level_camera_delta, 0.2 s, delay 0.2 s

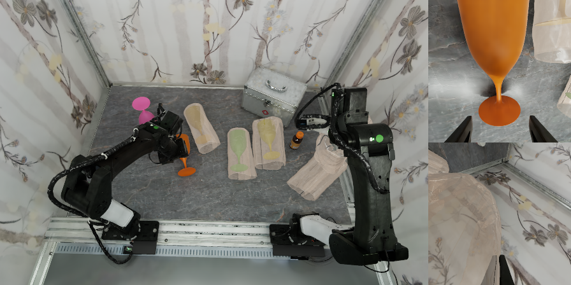R 383 548 423, 50 58 65, -12 -69 71, 3. L -123 843 453, 26 95 15, 93 -29 23, 61. Camera 951, 1 85 53, 100 -1 0

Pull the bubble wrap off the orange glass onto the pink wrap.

R501561503497500507497 L503525502499499502499
